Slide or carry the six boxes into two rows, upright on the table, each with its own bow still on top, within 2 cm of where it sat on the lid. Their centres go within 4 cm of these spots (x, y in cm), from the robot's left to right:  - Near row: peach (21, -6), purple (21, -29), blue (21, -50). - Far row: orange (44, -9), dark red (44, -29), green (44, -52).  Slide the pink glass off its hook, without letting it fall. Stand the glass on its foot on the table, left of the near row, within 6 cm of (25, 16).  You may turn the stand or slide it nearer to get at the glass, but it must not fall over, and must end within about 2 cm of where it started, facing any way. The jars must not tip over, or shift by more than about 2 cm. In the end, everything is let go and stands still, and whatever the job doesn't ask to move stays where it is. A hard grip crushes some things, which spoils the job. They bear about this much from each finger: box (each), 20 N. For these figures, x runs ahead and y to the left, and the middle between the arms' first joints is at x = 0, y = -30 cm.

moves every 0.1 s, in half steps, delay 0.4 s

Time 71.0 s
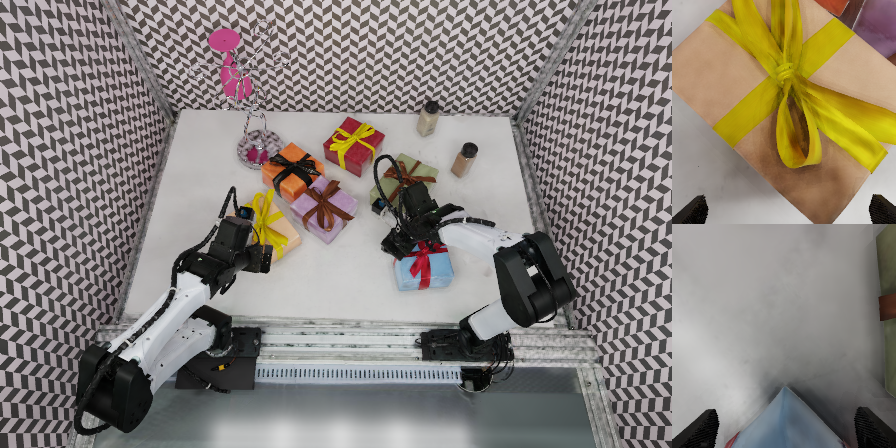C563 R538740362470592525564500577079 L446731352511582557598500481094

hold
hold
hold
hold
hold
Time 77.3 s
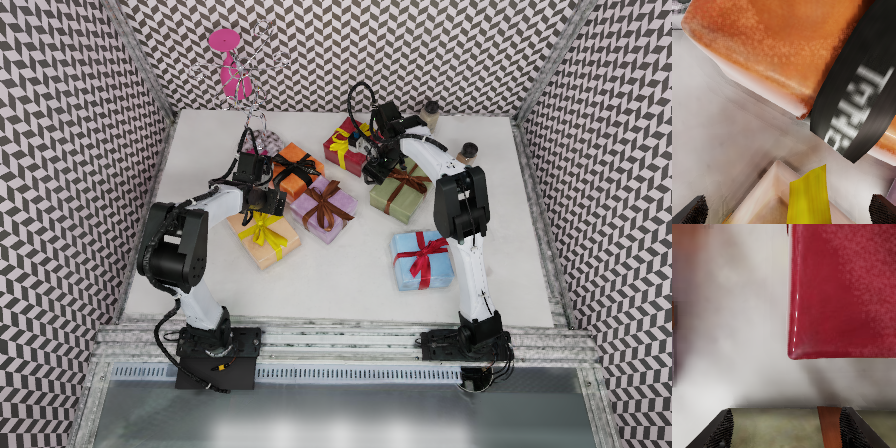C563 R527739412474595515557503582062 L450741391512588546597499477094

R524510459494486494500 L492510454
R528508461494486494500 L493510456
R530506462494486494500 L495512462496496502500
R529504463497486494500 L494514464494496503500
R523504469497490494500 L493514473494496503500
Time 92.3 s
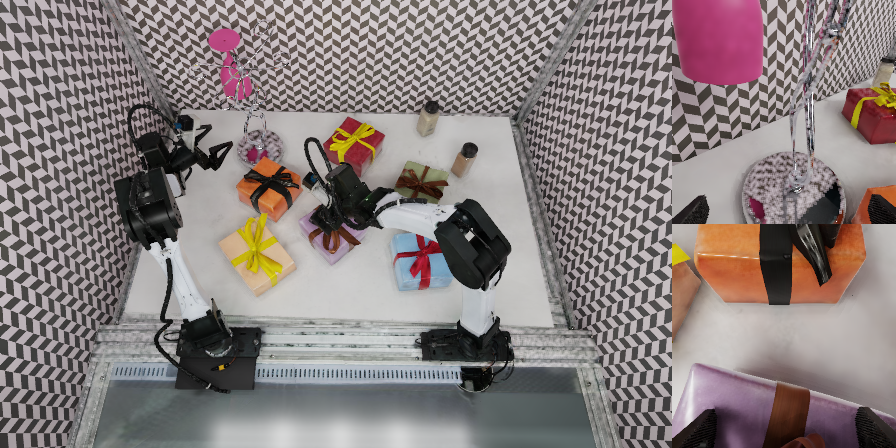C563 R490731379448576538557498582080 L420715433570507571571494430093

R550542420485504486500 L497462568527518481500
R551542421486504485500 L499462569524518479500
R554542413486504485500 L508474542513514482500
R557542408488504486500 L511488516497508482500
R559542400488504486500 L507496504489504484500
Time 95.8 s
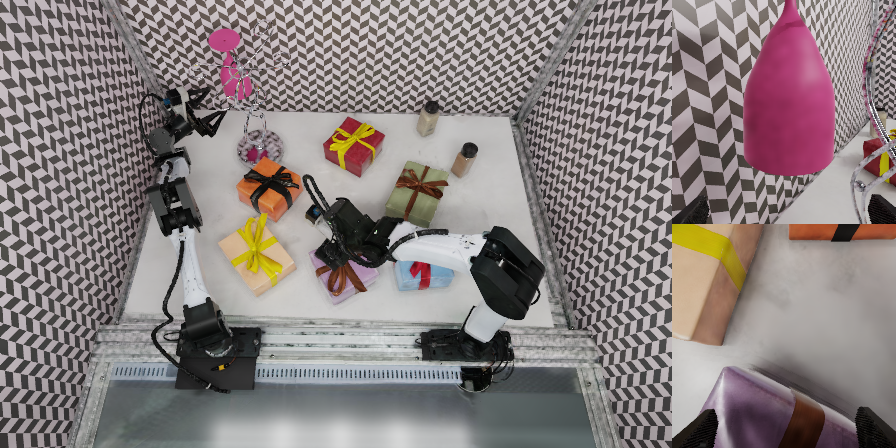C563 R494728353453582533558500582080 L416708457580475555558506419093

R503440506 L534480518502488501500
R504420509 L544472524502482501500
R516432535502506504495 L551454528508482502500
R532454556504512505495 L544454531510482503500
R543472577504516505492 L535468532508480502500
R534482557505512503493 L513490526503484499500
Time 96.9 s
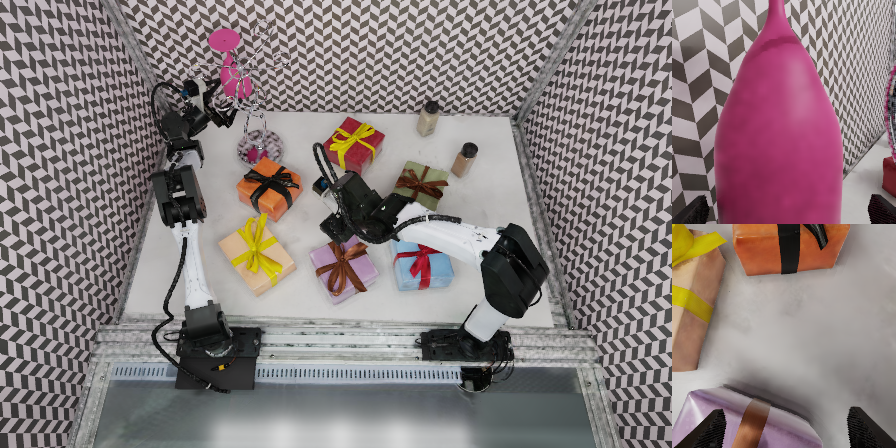C563 R498716365456580540566499575069 L427703462574476562565507425093

R512486574513508510492 L520472521504492500500
R514484590514512511492 L521472524504490500500
R515486576511510509493 L517470519506492501500
R517488577511510509492 L512476512506494501500
R516488579511510509492 L505478508506496501500
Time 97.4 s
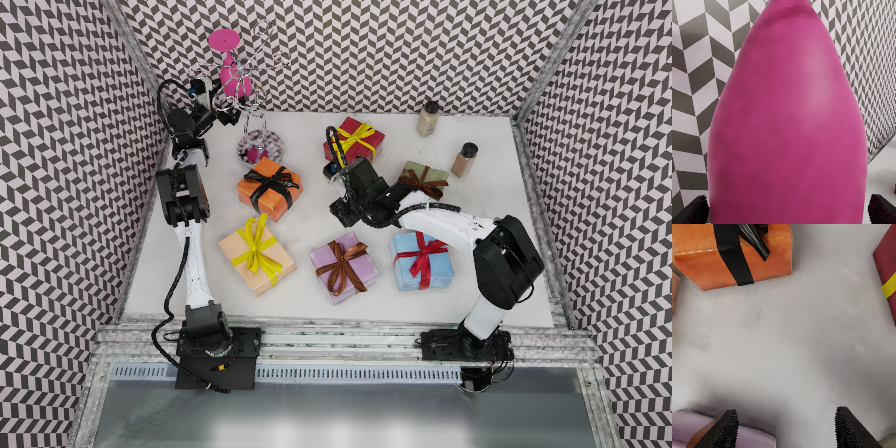C563 R502718377459579546573498569055 L429704465571477566569505427093

R520488593513512510492 L500482504
R518488576511510509493 L501480503
R519488574511510509492 L501484503
R517486577513510510492 L502486501
R520486593514512511492 L502488501
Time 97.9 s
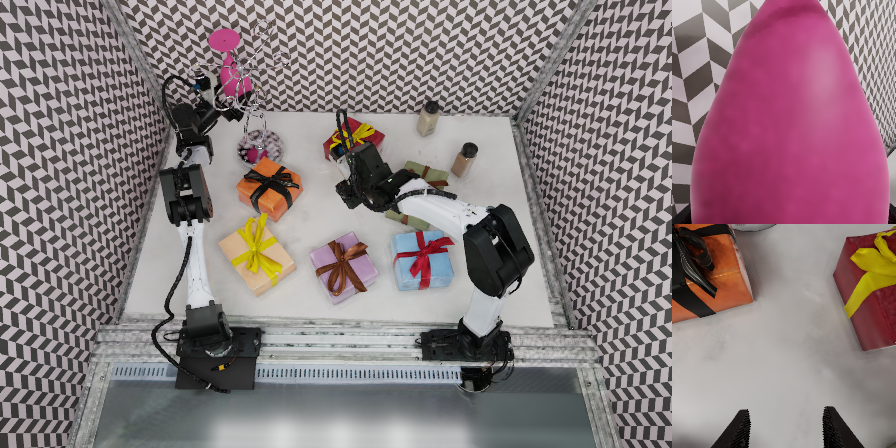C563 R506717391461576553579498561040 L432703468570477568571505429093

R518490576511510509493 L503492499
R521490575511512509492 L503494499500500500495
R519488578511512509492 L503496499500500500495
R522486589513514510492 L503496499500502500492
R524490577511514509493 L503496499500502500495
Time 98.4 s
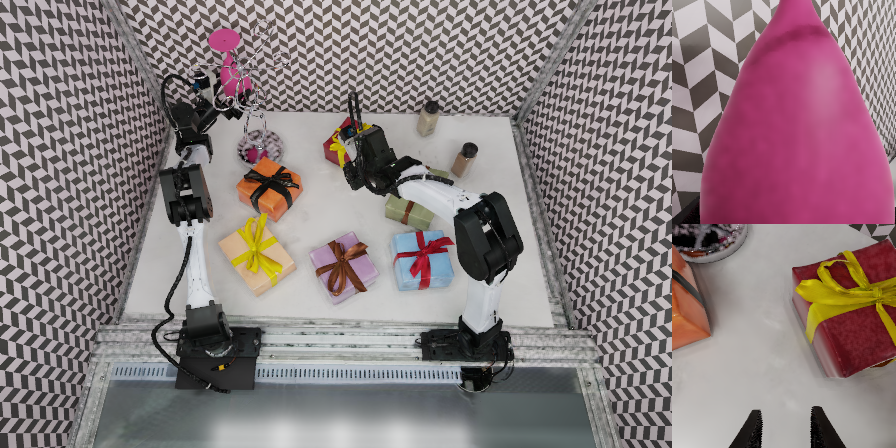C563 R511718406464572559584497554027 L431701468569476568572507430093

R524492565509512508493 L501496498500500500492
R520492556509510508494 L501498498500500500492
R516488556509510508495 L501500498500500500492
R517490550508510507495 L501500498500500500492
R516490544508508507500 L501500498500500500495
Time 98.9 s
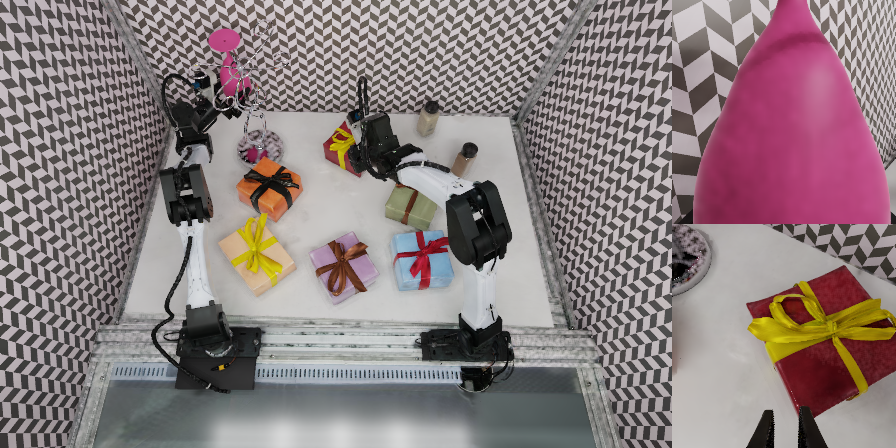C563 R514718419467569565588498547013 L432701468569476568572507431083

R515492537507508504500 L501500498500500500495
R516494535507506504500 L501502498500500500506
R516494532507506504500
R517494533507506504500
R517494533507508504500
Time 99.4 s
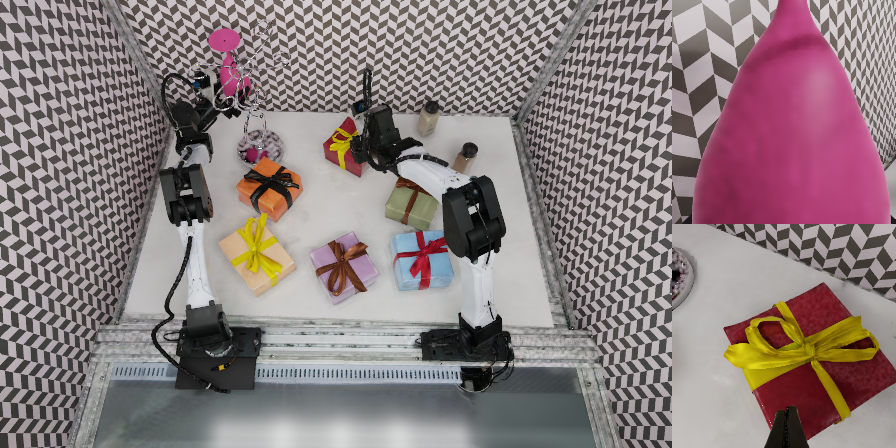C563 R515717426468566568590499543000 L432701468569476568572507430080

R513492529507506504500
R512494523505506503500
R512494519505504503500
R511494516505504503500
R512496514505502503500
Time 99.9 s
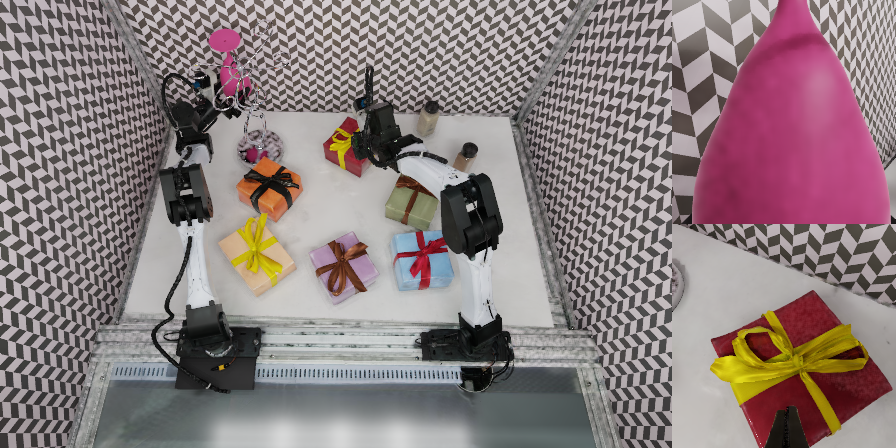C563 R517718430470566569591500541000 L432701468569476568572507430080

R512496514505502503500
R511496513
R505500508
R499504502
R497506498
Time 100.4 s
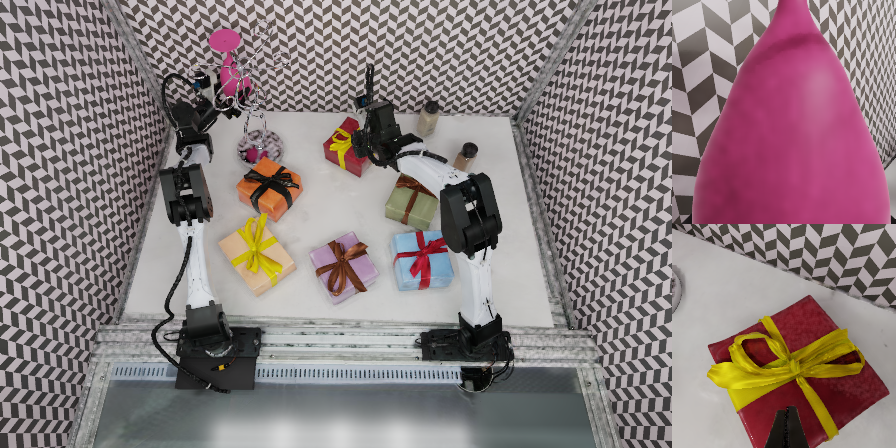C563 R517717431470564570592500540000 L432701468569476568571507430080

R498506496
R498506496
R498506496
R499506495
R500506496
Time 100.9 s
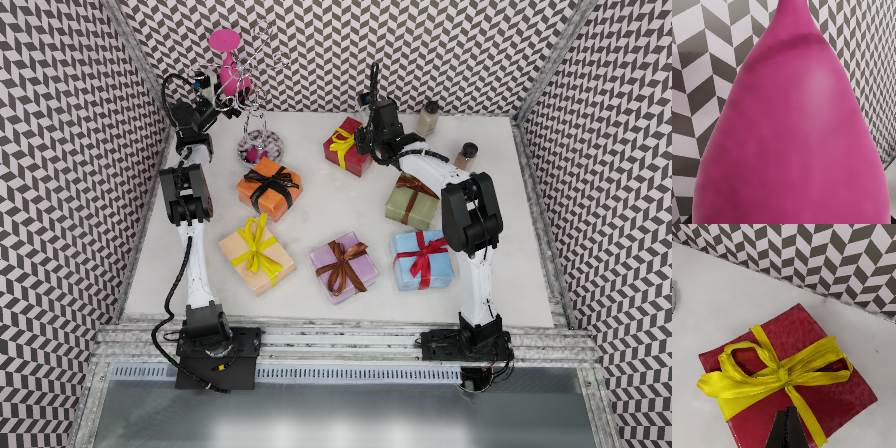C563 R519716433470563572592500538000 L432701468569476568571507430080

R500506496
R499504497
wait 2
R489510526 L497494501
R478520552 L496488500502500504500
R473522570 L496484500
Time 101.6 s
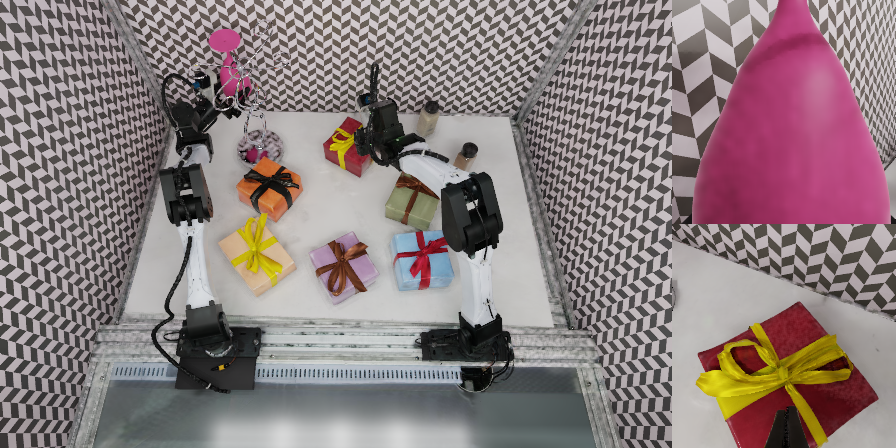C563 R519717433470563572592500538000 L432701468569476568571507430080

R472522572 L489480491510500506500
R473518570 L484478484516500509500
R475510569 L480476479520498509500
R480528562 L475478471519494507500
R486550552 L464480467517488503500
R496544530493500496500 L464480474512488503500
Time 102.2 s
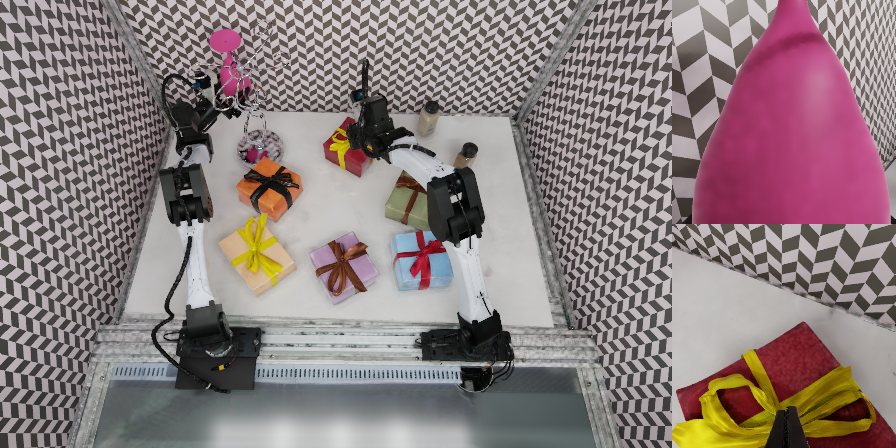C563 R514723444470563572592500538000 L432700468569475568572509431080

R507550504491500495500 L470476484512490503500
R516548484493500496500 L478474494511494502500
R519538476 L483482497507496500500
R524548468 L485488498
R520548470490500494500 L484490500
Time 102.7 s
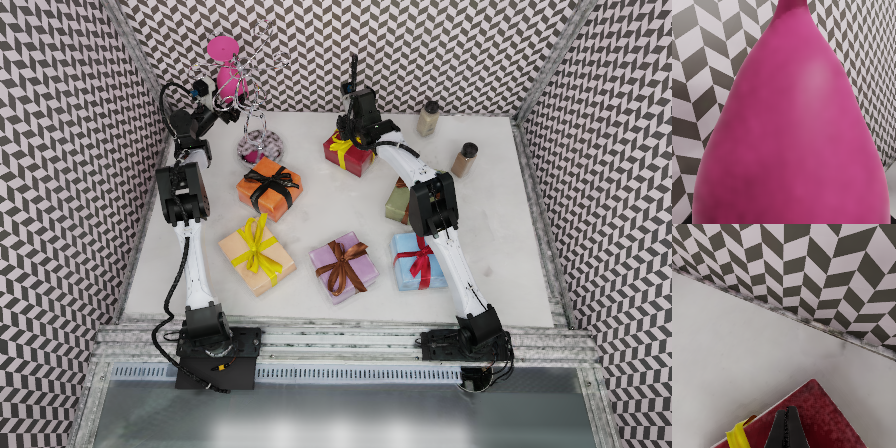C563 R508730456470562573592500539000 L430700463568472568573516434080

R516548472485500494500 L486492501
R508548451482500492500 L487494502
R503552425480500491500 L493494500
R500550405480500491500 L499494502
R491548397478500490500 L502494501
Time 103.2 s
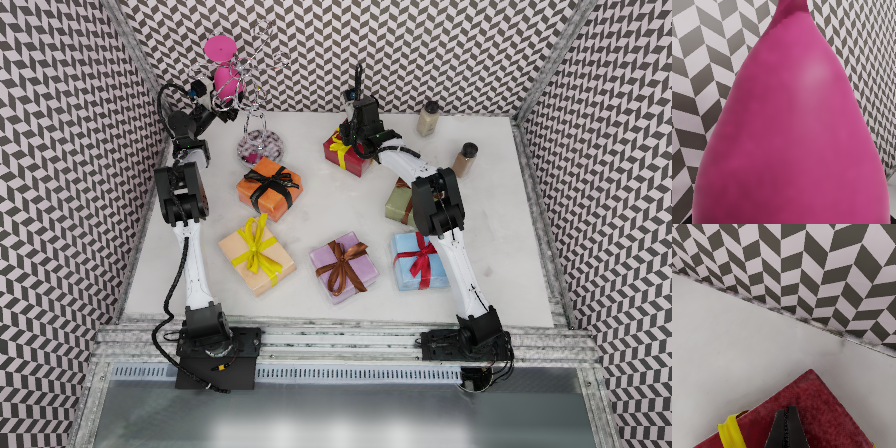C563 R509731455468556577592500538000 L429698463567470568574519435080

R481548394480500491500 L503494499
R477550393479498492500 L504496500
R476550391479498492500 L503496499
R475550390479498492500 L503496499
R476550388479498492500 L502496501
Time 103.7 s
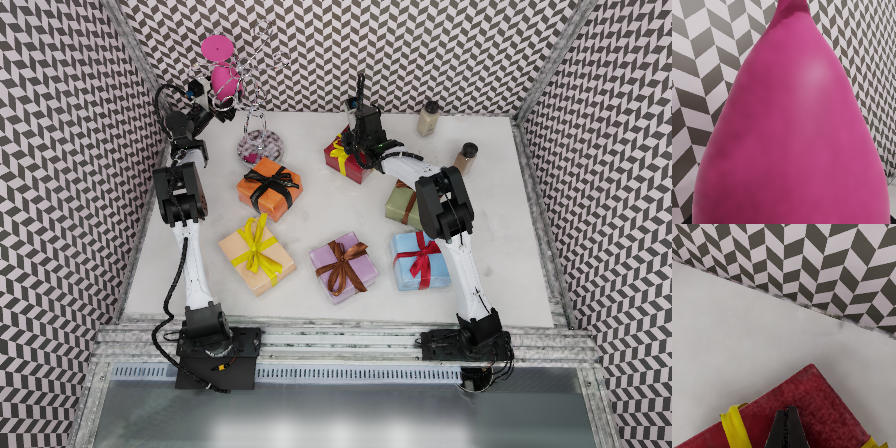C563 R510731447469555578593499537000 L427698463566470569575519437080

R476550388477498491500 L502496501
R477550386477498491500
R478550387477498491500 L502504501
R481550387477498491500 L502504501
R483550390477498491500 L502504501
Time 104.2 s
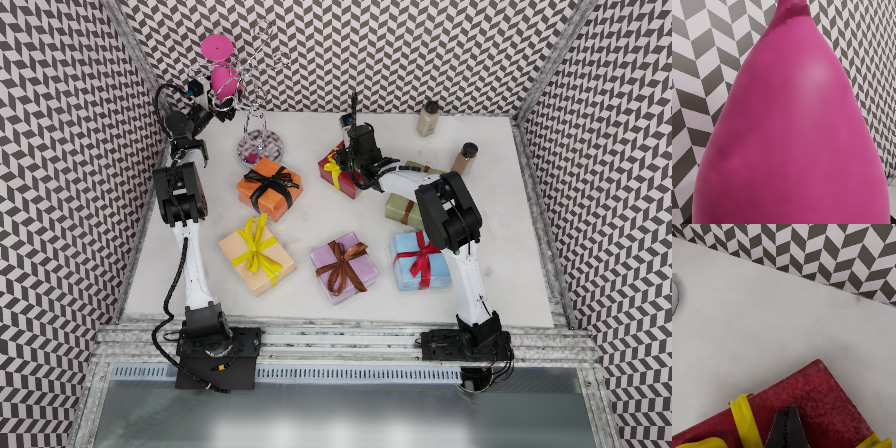C563 R506731432470554578593499537000 L427697463566470569575519436080

R491550413479498492500 L500504500
R498550436479498492500 L500504500
R504550454478498490500 L500504500
R502536469478498490500 L500504500
R498526476478498490500 L500504500
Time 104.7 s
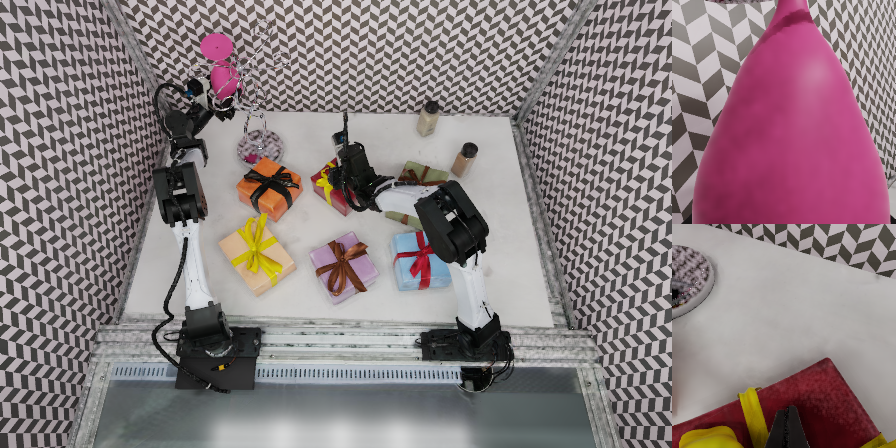C563 R501731417469555578593499537000 L427697463566469569575519437080

R497518482478498490500 L500504500
R497518482480498491500 L500504500
R494512487483498493500 L502504501
R493506491487498495500 L502504501
R491502495489498496500 L500504500
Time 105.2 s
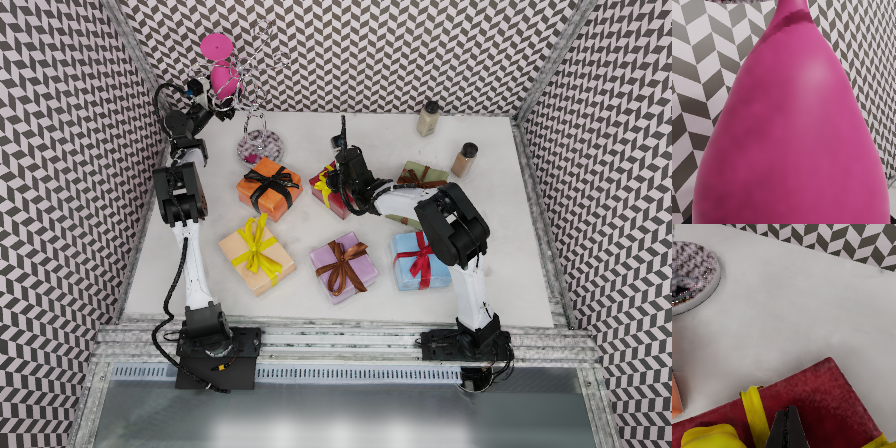C563 R501731415470556577593499537000 L427697463566469569575519437080

R489496498492498498500 L500504500
R489492503494498499500
R488488505
R490486506
R491486504
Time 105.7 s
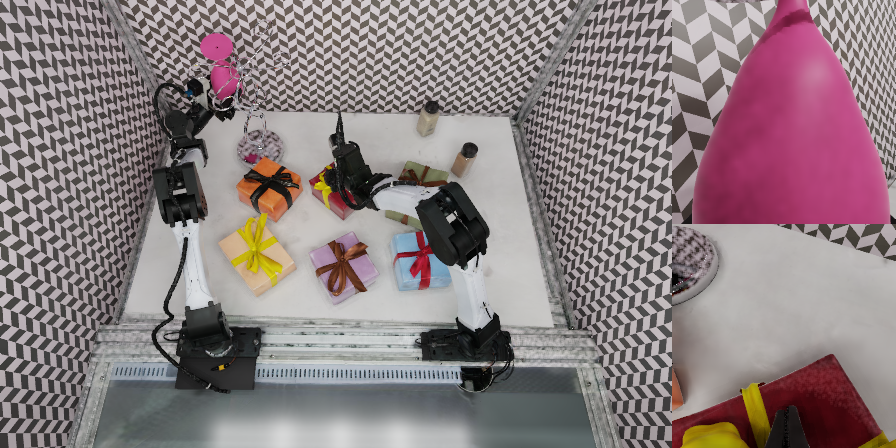C563 R501731415471561574593498537000 L427697463566470569575519436080

R492488505
R494490503
R494490503
R494488503
R494488503
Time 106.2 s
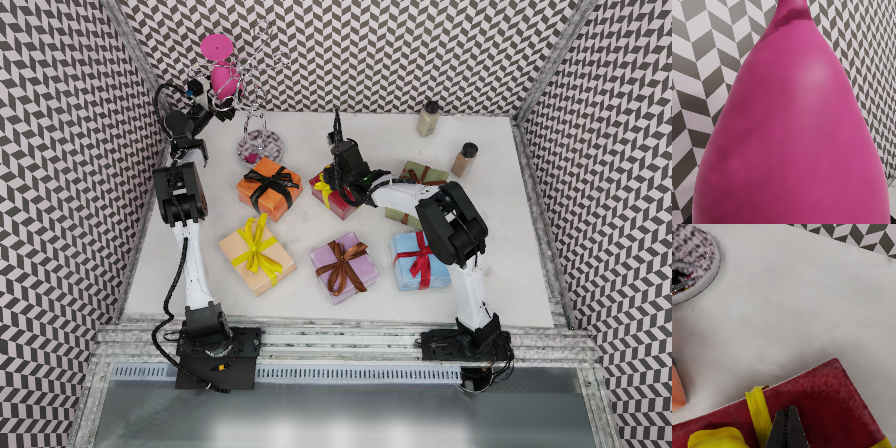C563 R500730415471563572593498538000 L427697463566470569575519436080

R494490503
R496494502
hold
hold
hold
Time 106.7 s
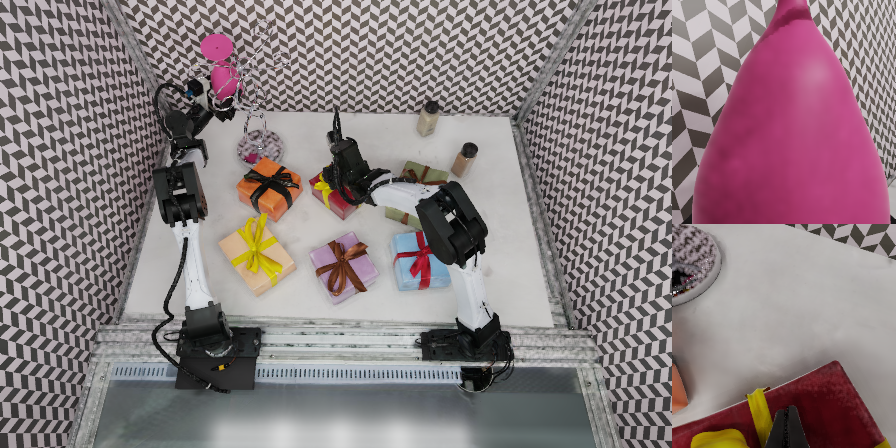C563 R499730416471563572592498538000 L427697463566470569575519436080

hold
hold
hold
R500468500 L486500496498492499500
R501438498 L472502493496486495500
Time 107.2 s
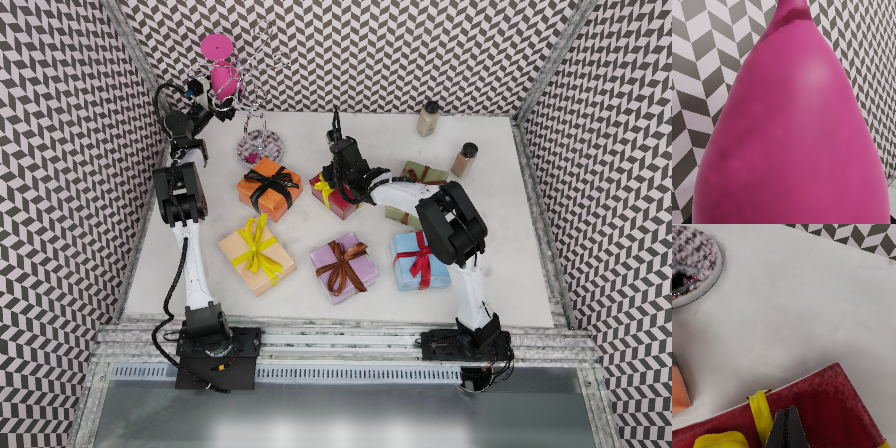C563 R499729416471563572592499538000 L427697463566470569575519436080

R501420498 L467500492496482495500
R526416483500500500500 L457492493500476496500
R551414465499502502500 L448490493500472496500
R567416458499502502500 L448492493502472497500
R577434452498502499500 L446492494502470497500
R587456454495504497500 L446492494502468497500
R595476449491504495500 L446494494502468497500
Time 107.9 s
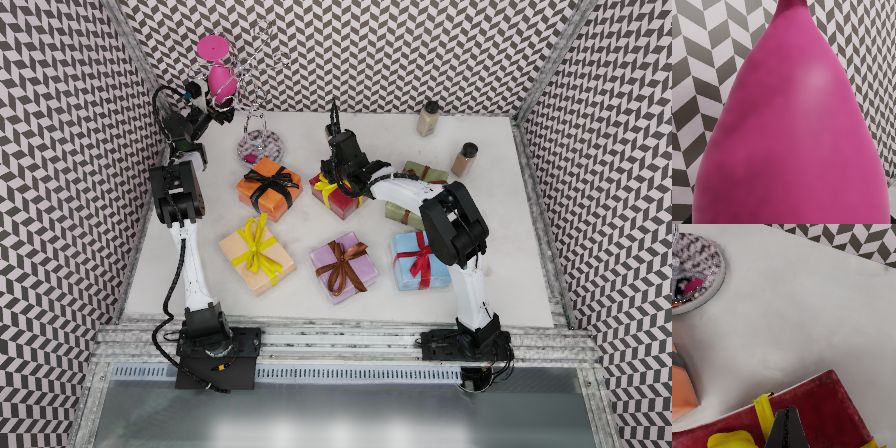C563 R499723415472565571592499538000 L424699461560472575580513441080

R594478447491504495500 L446492489504466498500
R591474444493502496500 L445492484505464499500
R588468445 L445492479505464499500
R588470445496500495500 L447488471509464501500
R589472443496500495500 L449482465511464502500
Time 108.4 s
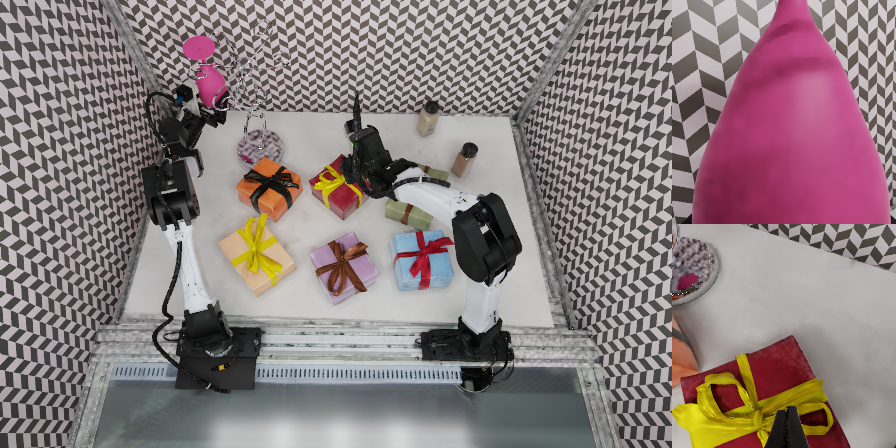C563 R512714407473567569593500536000 L416699460545473585589508455080

R586476444494500494500 L452480460512464503500
R587480440494500494500 L458474445507472511500
R587482440491498495500 L466470429501482522500
R585486439491498495500 L471466420497488528500
R585486439491498495500 L478464415492494533500
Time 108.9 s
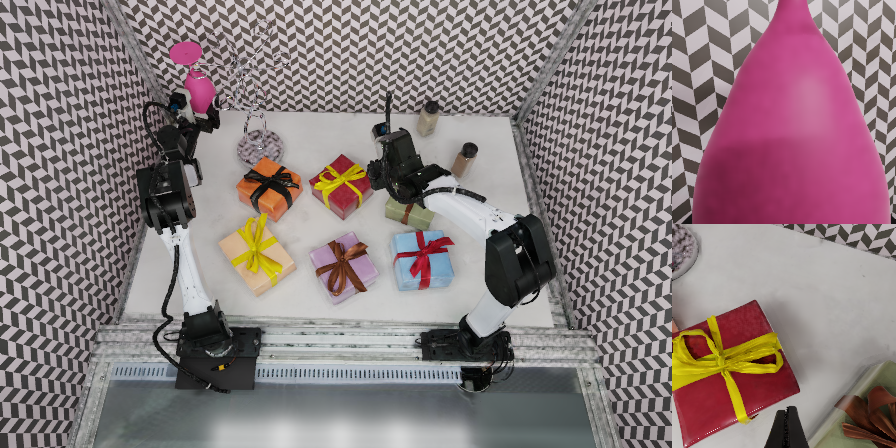C563 R528708398475569568594501533000 L408700455526475593597504474080

R584490436491498495500 L489476417487498534500
R583490435491498495500 L499496416481502533500
R557498447491496495500 L505510447485504526500
R555500446491494495500 L504516446481506524500
R559502444491494495500 L502520441478506526500
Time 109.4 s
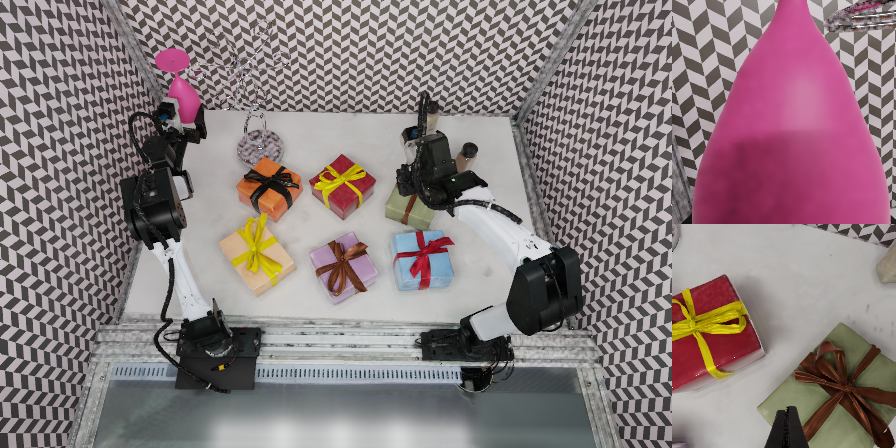C563 R544703390478572566595501531000 L401694440516480597598514487080

R574498437490496494500 L500520421472504528500
R556496449493496496500 L500508444482504522500
R550496446493494496500 L503508444481506524500
R554498444490494497500 L505522440477506523500
R570494437490496497500 L500532421469506526500
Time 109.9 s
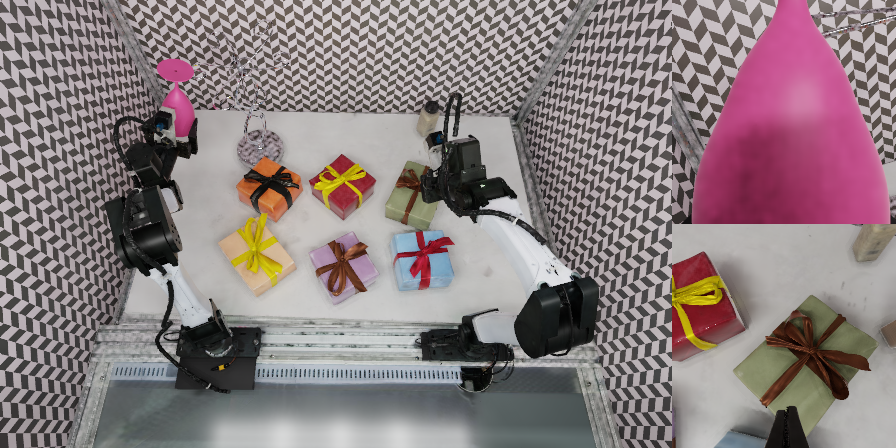C563 R557700383480575564596501529000 L400691425516493598595527486080

R549494448493496496500 L501522443479506520500
R544492445495492497500 L502518445479508520500
R549488445495492497500 L502530441473508521500
R563482440494494499500 L500534426468506523500
R544482454497494498500 L496526416465504528500
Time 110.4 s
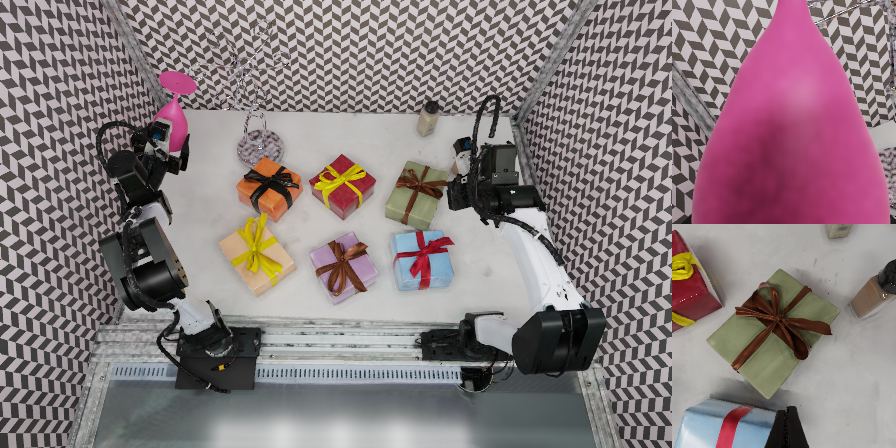C563 R571698375483577561597500526000 L399687411514505599590540485080

R510486467498488499500 L497528415462506533500
R490494478500488500500 L496538435456506535500
R490494482502490501500 L495538453454506535500
R492492486503494499500 L495530469454506538500
R494492487503494499500 L490528471455502541500
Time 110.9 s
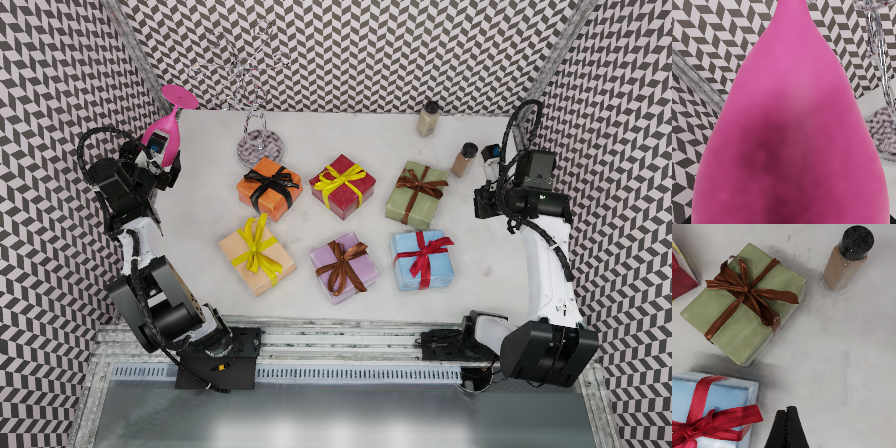C563 R583696368486580558597500523000 L397684396510519598583553481080

R494494490 L487528471457502542500
R497498494 L487524471457500542500
L487522474457502542500
L486518476458500543500
L483516478458500543500
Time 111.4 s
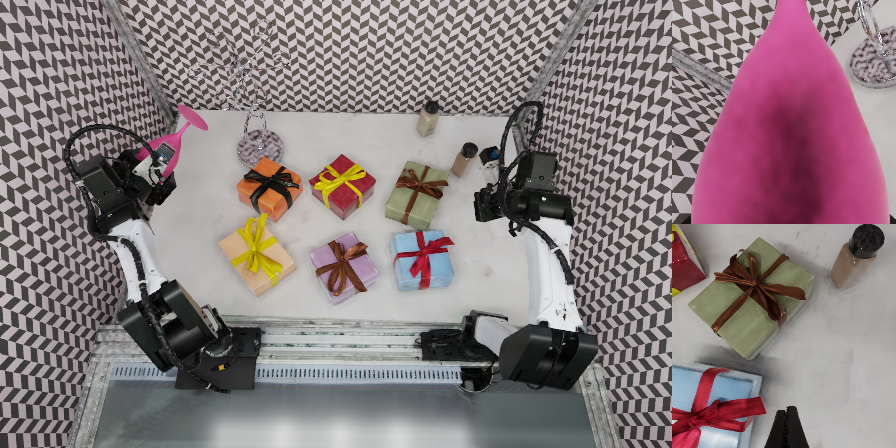C563 R581696366484580558596500527000 L395687386501544590568566467080

L480518479458500543500
L477516480460498544500
L476516481461498542500
L477518484459498541500
L476516486458498543500
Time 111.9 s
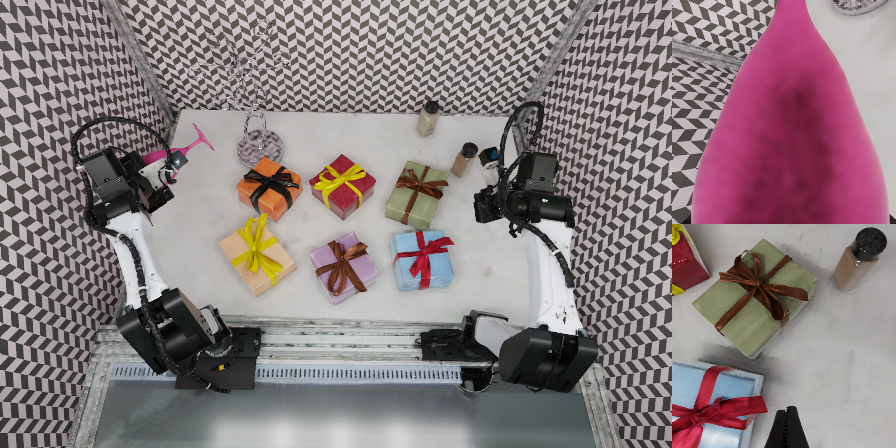C563 R581695366483580558596500528000 L393689381485563577550572451080

L474516489460496544500
L475518487460496544500
L474518489460494544500
L474516489460494544500
L474518489460494544500
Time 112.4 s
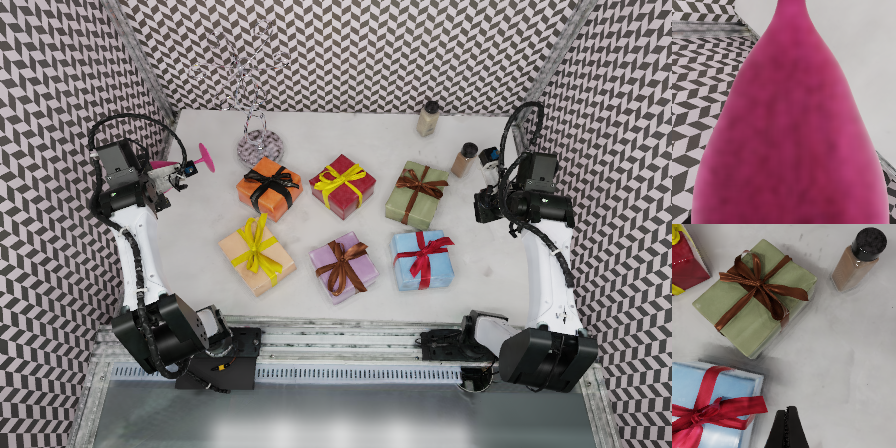C563 R581695366483580558596500528000 L390691376466572561530570435080

L474518489460494544500
L475522487460494544500
L476530486457494545500
L480538483457494545500
L481540484456494546500
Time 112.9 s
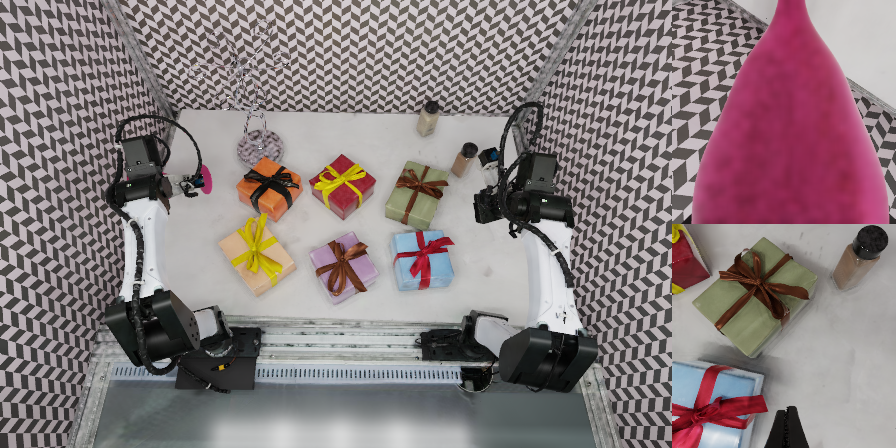C563 R581696366483580558596500528000 L388693372446571544514560421080

L481538489458494547500
L482534494460494548500
L482532494463492548500
L485532494463494548500
L487530495462494549500
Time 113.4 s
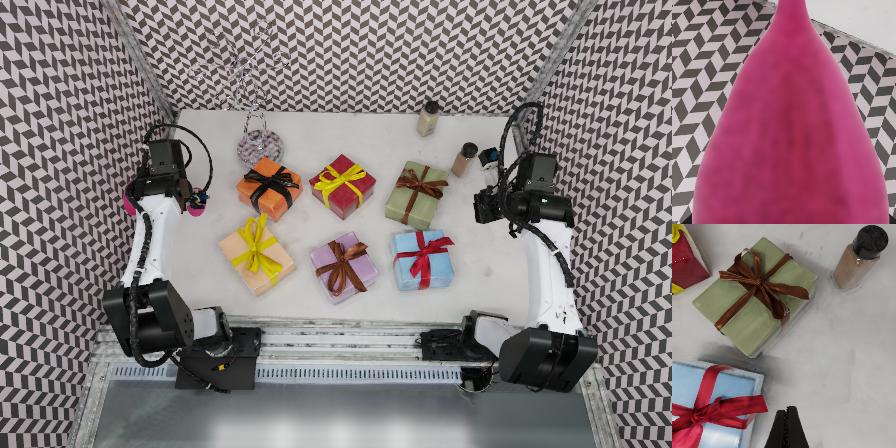C563 R581696366483580557596500528000 L386697368427563528501542409080

L488530493462494549500
L489528496462494549500
L490528494463494550500
L492528498473494538500
L495528501483496525500
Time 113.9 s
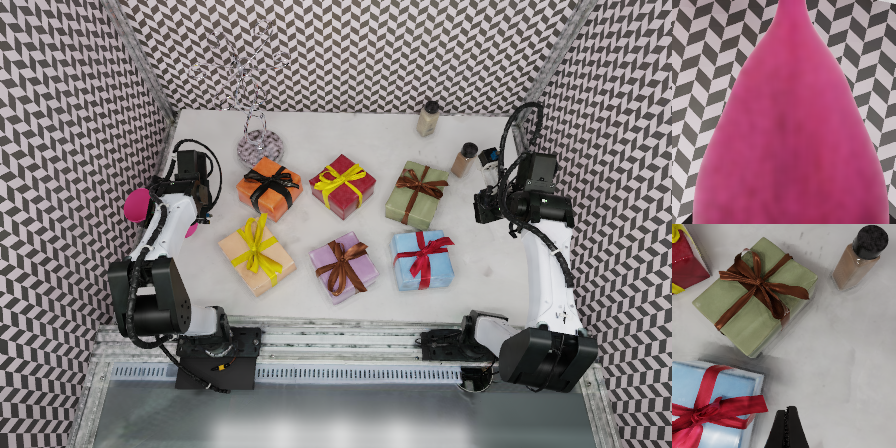C563 R581696366483580557596500528000 L384704365412546514495520402080

L497524505491498516500
L498524503493498512500
L500528504490498508500
L500526504489500507500
L501528503490500506500
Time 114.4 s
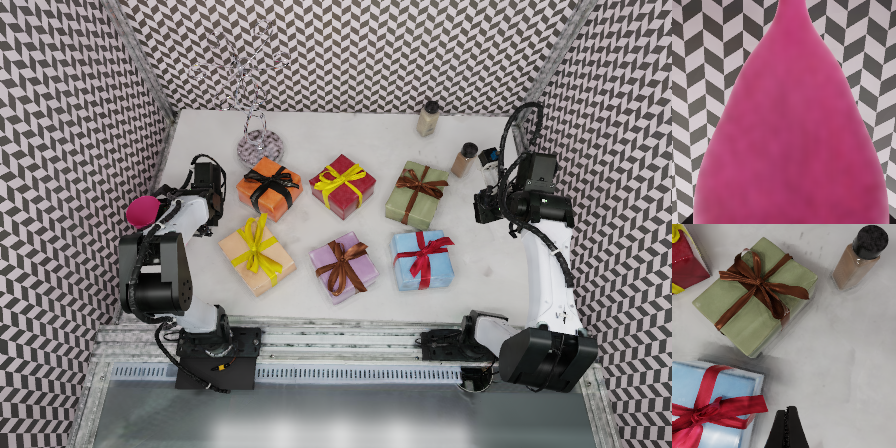C563 R581696366483580557596500528000 L383709364404529507494504400080

L502528501491500507500
L501526503490500506500
L501524503490500506500
L501518503490500506500
L501516503490500506500
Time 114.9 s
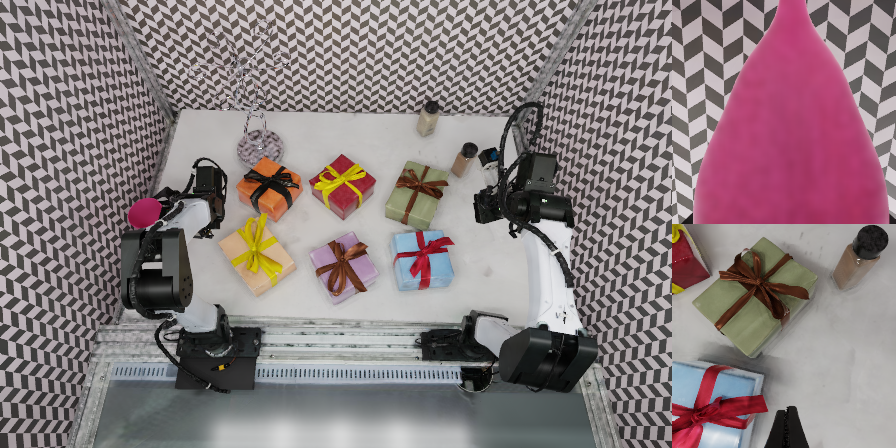C563 R581696366483580557596500528000 L383712364404527507494504400080

L502516501488500505500
L500516500488498505500
L501514498488498505500
L501506498494500503500
hold
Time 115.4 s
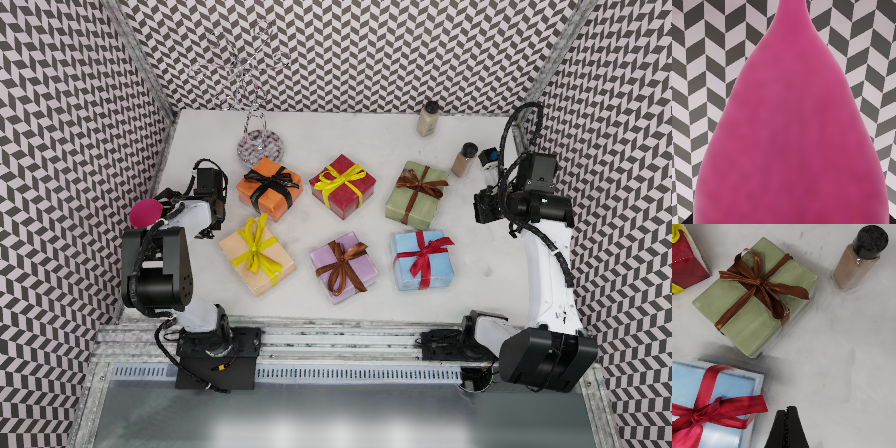C563 R581696366483580557596500528000 L383713364404527507494505400080

hold
hold
L500502500498500499514
L500502500499500497507
hold
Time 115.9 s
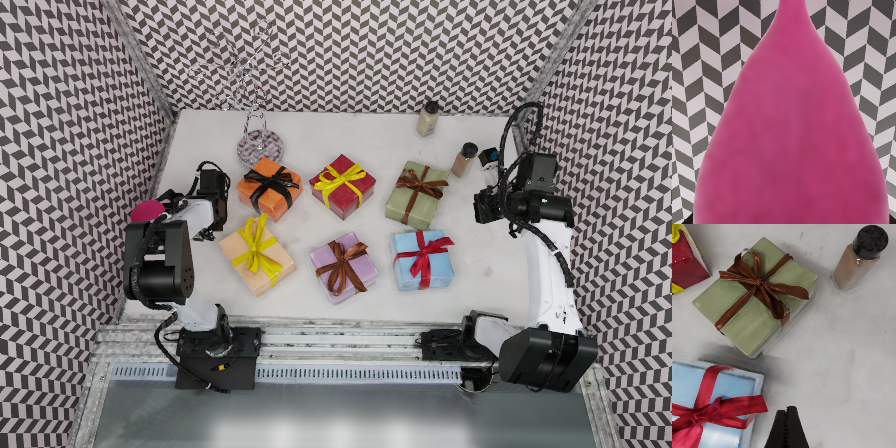C563 R581696366483580558596500528000 L383715364403524505495501400080

hold
hold
hold
hold
L500500504503500499506
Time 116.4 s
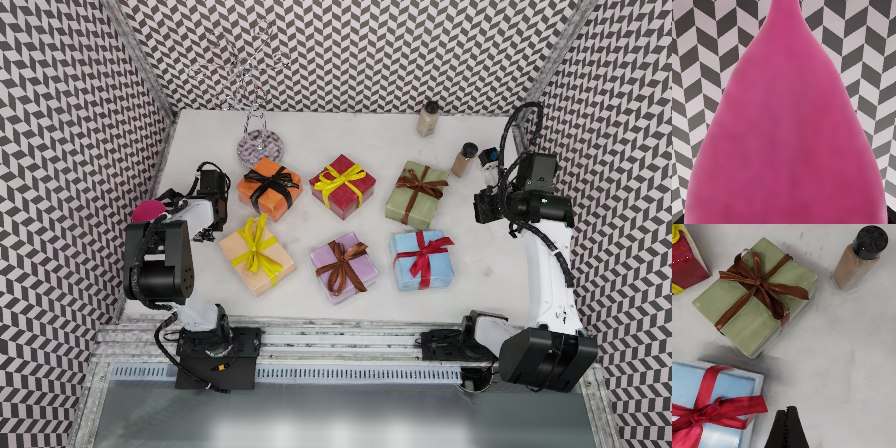C563 R581696366483580558596500528000 L383715364403524505495500400088

L500498504503500499506
hold
hold
hold
hold
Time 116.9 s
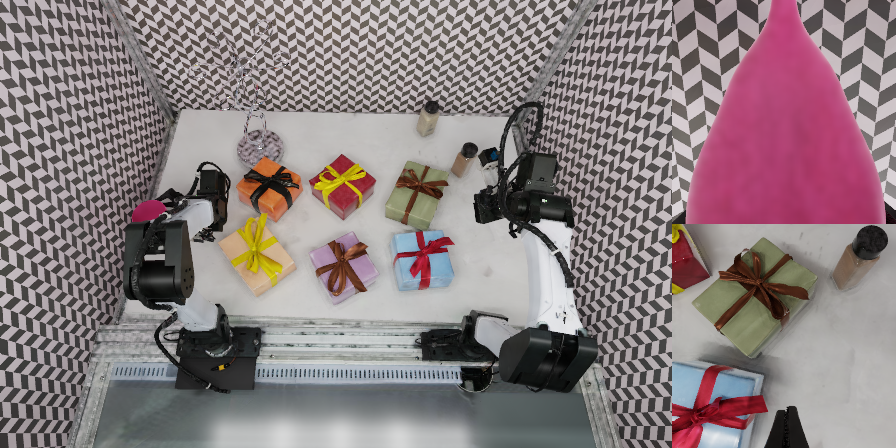C563 R581696366483580558596500528000 L383715364403525505494500400091

L507486500500502500500
L517470499500506500500
L526450499500510500500
L533434496500514500500
L535418493500516500500
L538410490497518501500
